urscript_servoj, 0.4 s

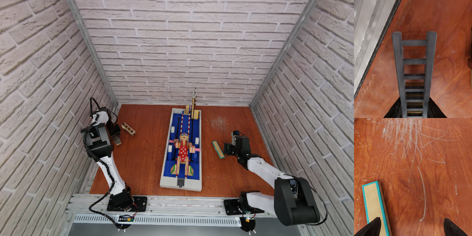R joints 1 72 27 -2 6 4, 322 -292 71, 69 -3 -72, -3 -100 2, 75. L joints 23 124 99 -64 1 -10, 381 468 45, -1 -2 -100, 56 -83 1, 31. Camera -118 50 890, 63 1 -78, 2 -100 1
servoj([0.0240, 1.2485, 0.4772, -0.0302, 0.1089, 0.0737]) # right
rq_move(46) # right
servoj([0.4090, 2.1706, 1.7211, -1.1252, 0.0221, -0.1794]) # left
rq_move(169) # left

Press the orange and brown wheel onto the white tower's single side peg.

servoj([-0.0801, 1.1493, 0.4038, -0.0353, 0.4605, 0.3653]) # right
rq_move(44) # right
servoj([0.2766, 2.0748, 1.7600, -1.0850, 0.0556, -0.5376]) # left
rq_move(255) # left
